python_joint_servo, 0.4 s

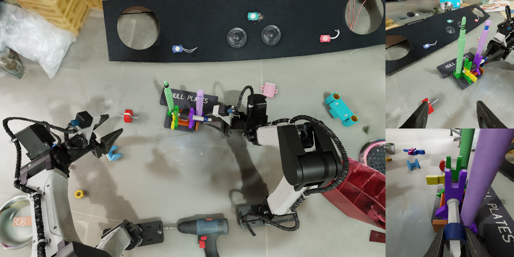R joints -1 110 38 32 -66 -41, 355 -80 72, 32 91 -27, 95 -32 5, 26. L joints 26 80 56 -37 67 59, 327 220 225, 58 -74 -34, -79 -61 -1, 60. Camera 87 17 829, 30 -5 -95, -15 -99 0
right.servo_j([-0.010, 1.925, 0.670, 0.553, -1.148, -0.707])
right.gripper.move(0.026)
left.servo_j([0.462, 1.393, 0.973, -0.646, 1.168, 1.037])
left.gripper.move(0.060)

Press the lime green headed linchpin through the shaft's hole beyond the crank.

right.servo_j([-0.005, 1.912, 0.667, 0.539, -1.134, -0.704])
right.gripper.move(0.045)
